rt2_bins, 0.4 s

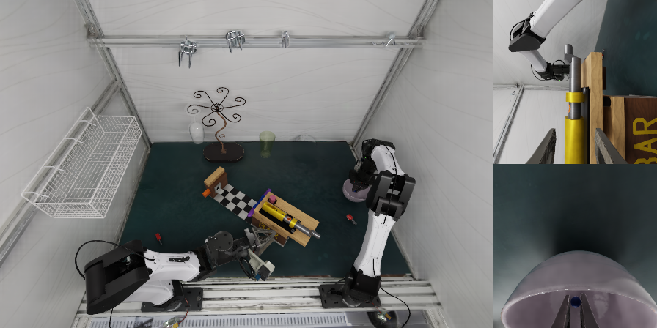R 411 -452 55, -14 6 -99, -32 -95 -1, 9. L 149 -30 174, 36 -93 -9, -10 6 -99, 37. Camera -135 66 887, 64 -2 -76, -2 -100 1

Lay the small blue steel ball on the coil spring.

0 129 129 137 128 128 128 241 128 128 128 128 128 128 155
